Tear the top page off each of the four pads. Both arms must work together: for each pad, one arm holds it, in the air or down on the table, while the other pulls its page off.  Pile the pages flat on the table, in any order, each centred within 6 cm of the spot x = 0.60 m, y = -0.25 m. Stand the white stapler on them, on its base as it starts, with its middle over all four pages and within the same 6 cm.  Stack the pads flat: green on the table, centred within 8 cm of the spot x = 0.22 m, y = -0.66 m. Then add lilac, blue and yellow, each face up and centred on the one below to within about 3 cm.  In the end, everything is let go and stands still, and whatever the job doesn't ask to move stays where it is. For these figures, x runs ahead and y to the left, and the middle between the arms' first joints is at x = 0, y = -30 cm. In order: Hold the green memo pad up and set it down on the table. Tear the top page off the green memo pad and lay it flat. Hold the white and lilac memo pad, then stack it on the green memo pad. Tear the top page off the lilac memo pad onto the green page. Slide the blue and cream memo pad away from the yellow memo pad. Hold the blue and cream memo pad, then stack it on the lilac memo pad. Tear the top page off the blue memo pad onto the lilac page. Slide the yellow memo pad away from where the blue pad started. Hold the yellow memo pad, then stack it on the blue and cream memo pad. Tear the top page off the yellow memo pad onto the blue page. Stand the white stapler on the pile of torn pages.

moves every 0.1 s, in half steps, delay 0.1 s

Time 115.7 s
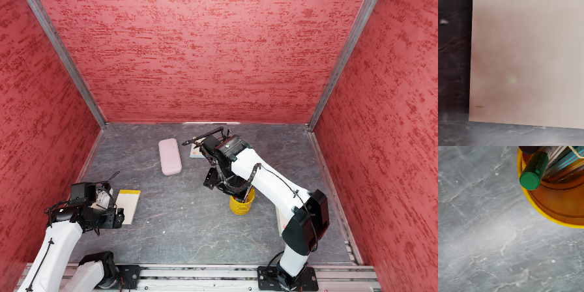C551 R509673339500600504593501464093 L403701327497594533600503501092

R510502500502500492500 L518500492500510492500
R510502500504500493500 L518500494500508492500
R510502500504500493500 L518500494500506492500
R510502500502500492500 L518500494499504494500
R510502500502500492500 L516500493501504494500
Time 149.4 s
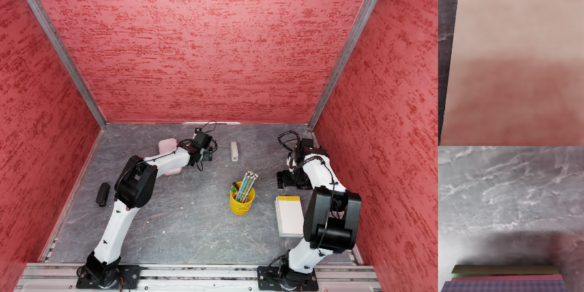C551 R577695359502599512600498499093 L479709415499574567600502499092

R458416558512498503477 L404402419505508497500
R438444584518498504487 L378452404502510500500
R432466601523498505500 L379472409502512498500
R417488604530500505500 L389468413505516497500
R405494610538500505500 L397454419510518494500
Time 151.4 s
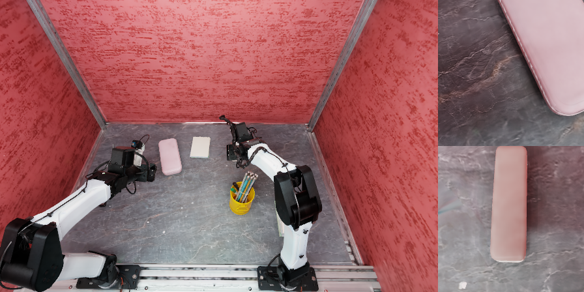C551 R525693399496582557600499509070 L428687376508572569599500488092

R499482520510504500500 L510502494
R500486516508504500500 L510502494
R500488516508504500500 L505500495
R502488517508504500500 L505500495
R500488516508504500500 L505500495
R502488517508504500500 L505500495
R502488517508504500500 L505500495
R500488516508504500500 L505500495
R500488516508504500500 L505498497
R502488517508504500500 L504496499
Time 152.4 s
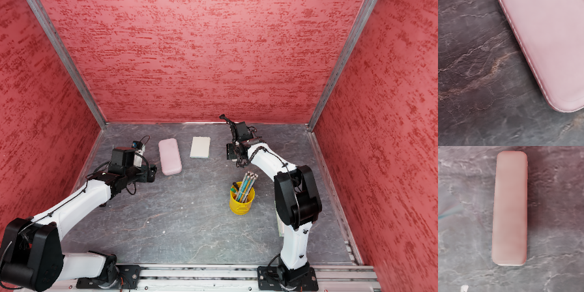C551 R525692400496582558600499509070 L428687375509573568599500488092

R502488517508504500500 L504496499
R500488516508504500500 L504496499
R500488516508504500500 L504496499
R502488517508504500500 L504496499
R502488517508504500500 L504496499
R500488516508504500500 L504496499
R500488516508504500500 L502496500
R502488517508504500500 L502496502
R500488516508504500500 L500496502
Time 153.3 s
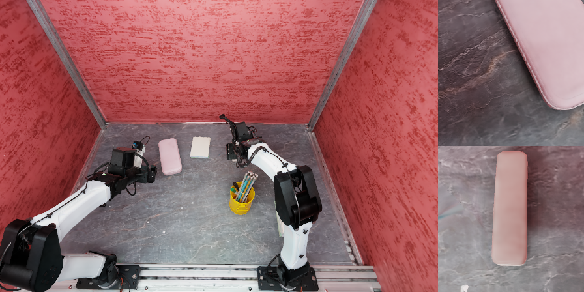C551 R525692400496582558600499509070 L428687375509572568599500486092

R500488516508504500500 L500496502
R501494521508504500490 L500496502
R500500527508504500490
R497516542508504500494
R495528558510504500500
R492542572510504500500
R490548580512504501500
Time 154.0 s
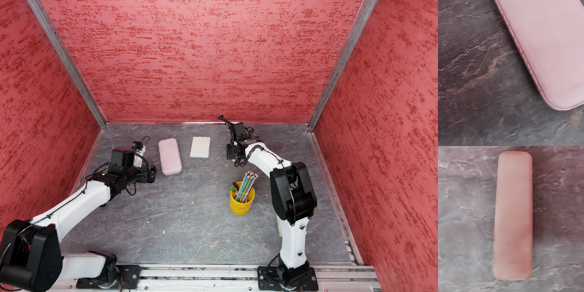C551 R524698403496582556600498509060 L428687375510572568599500486092

R492544578512504501500
R498538573514504503500
R500528562514504503500
R501520551514504503500
R500516545514502503500
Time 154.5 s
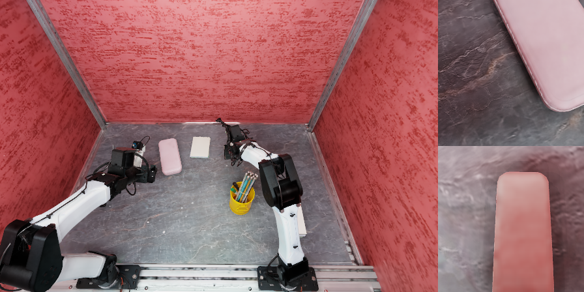C551 R522711412497583556600498507060 L428687375510572569599500486092

R499516541512502503500
R502514537512502503500
R503512533510502500500
R502502527510502502500
R502494525510502502500
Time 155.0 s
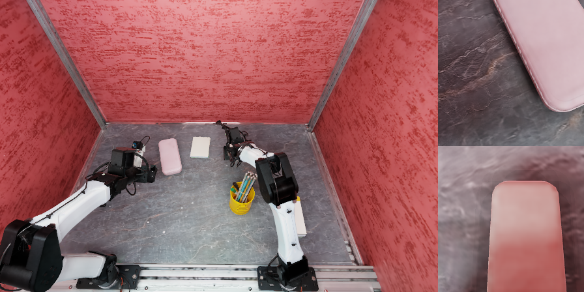C551 R522716415497582557600499507060 L428687375510572569599500486092

R502488525512502503500
R503488523510502500500
R503488521510502500500
R503490521508502500500
R504490519508502500500
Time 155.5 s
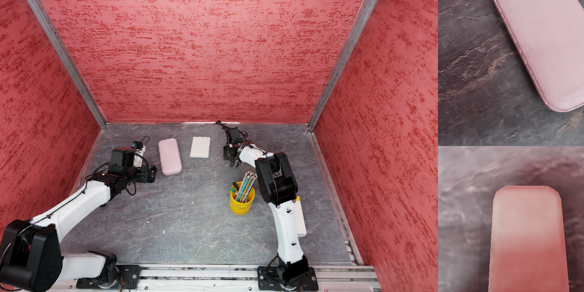C551 R522717416497582558600499507060 L428687375510572569599500486092

R504490519508502500500
R504494517508502500500
R504494517508502500500
R504494517508502500500
R504494517508502500500
R504494517508502500500
R505494515506502499500
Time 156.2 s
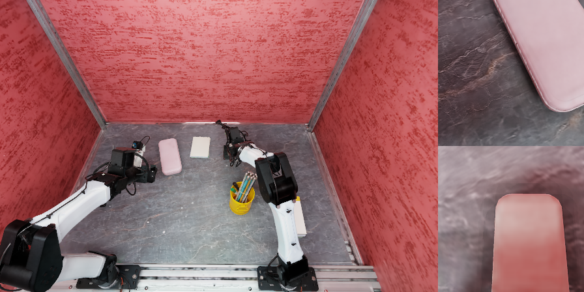C551 R522716417496581559600499507060 L428687375510572569599500486092

R506498512
R506498508
R505496505
R503494505
R503496505
R503496505
R503496505
R503496505
R503496505
R503496505
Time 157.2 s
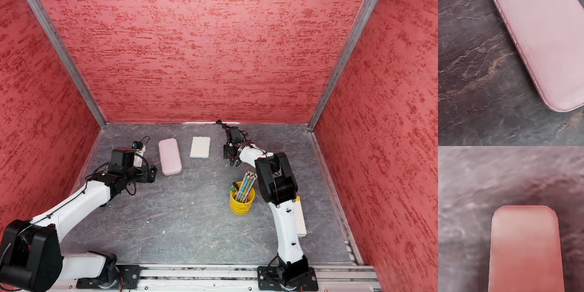C551 R522716418497580560600499506060 L428687375510572569599500486092

R503496503
hold
hold
hold
hold
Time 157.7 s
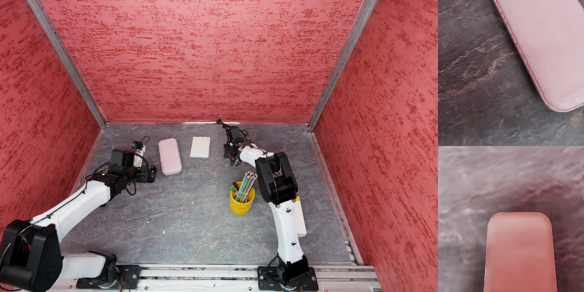C551 R522715418497579561600499506060 L428687375510572569599500486092

hold
R498500500500500500460
R498500500500500500460
R500500500500500500460
R498502498500500502474
R498500498500500502474
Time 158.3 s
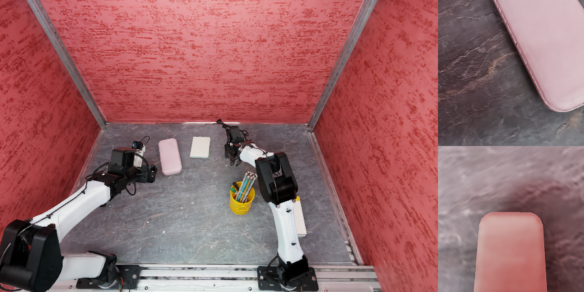C551 R522715419498579561600498506027 L428687375510572569599500486092

R498502498500500500474
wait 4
R498492500
R496482499
R494456499
R492430500
R472400504502498502490
R455376506503494503490
R416390508507488504490
